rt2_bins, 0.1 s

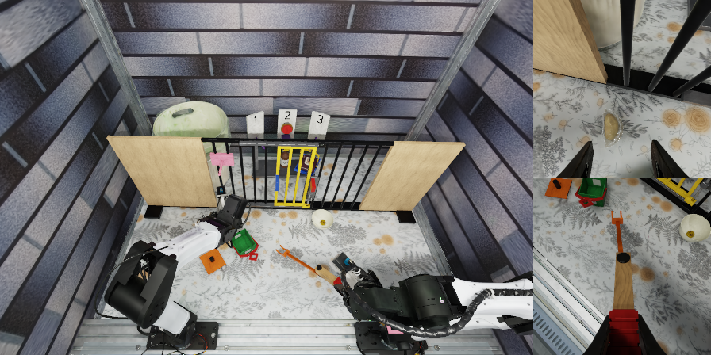R 87 -133 189, 50 39 -77, 66 -75 5, 23. L 359 209 85, 68 18 -71, 23 -97 -3, 52. Camera -128 70 886, 64 -1 -77, 0 -100 1

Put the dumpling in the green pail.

0 128 128 128 128 128 128 255 128 127 128 128 128 127 114
